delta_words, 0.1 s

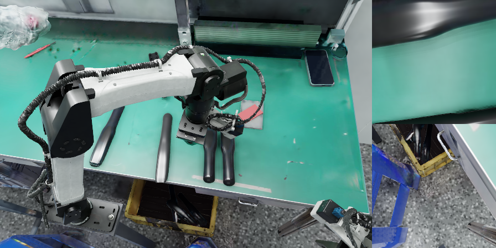R 235 608 74, -42 82 38, 65 -1 76, 36. L -33 611 342, -13 99 8, -29 4 -96, 75. Camera 717, -8 86 51, 100 9 0

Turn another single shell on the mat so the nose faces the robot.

R right 0 tipaway 0 close 1 L left 23 up 9 away 14 tipnear 2 ccw 26 tipleft 1 close 1
